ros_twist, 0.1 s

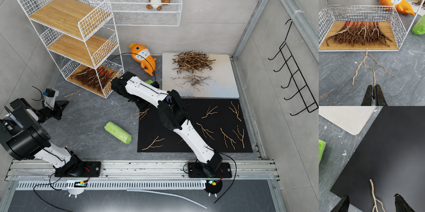R 332 -7 71, 25 -44 -86, -86 -51 2, 59. L 305 400 104, 79 -45 -42, -49 -87 2, 4. Camera -173 -47 891, 51 -2 -86, 0 -100 3

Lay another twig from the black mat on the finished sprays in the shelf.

right_twist: {linear: {x: 0.009, y: 0.021, z: -0.037}, angular: {x: 0.77, y: 0.43, z: 0.15}}
right_gripper: {position: 0.038}
left_twist: {linear: {x: 0.095, y: 0.002, z: -0.008}, angular: {x: -0.04, y: -0.05, z: -0.04}}
left_gripper: {position: 0.000}
